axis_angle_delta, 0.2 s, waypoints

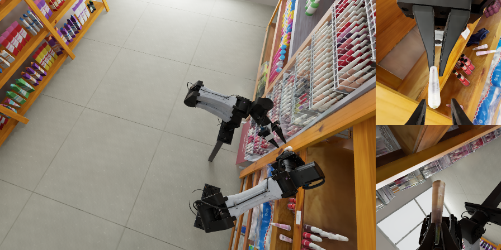R 239 71 263, 15 80 -58, -48 -46 -75, 10. L 219 117 240, 77 -63 -9, -51 -52 -69, 34. Camera -101 -240 1019, -12 37 -92, 95 30 0

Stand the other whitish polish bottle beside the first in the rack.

right position: -0.1 -0.1 -0.2; rotation: -0.72 0.69 0.11 0.7; gripper: 0.0
left position: 0.0 -0.1 0.8; rotation: -0.12 -0.99 -0.04 2.1; gripper: 3.4
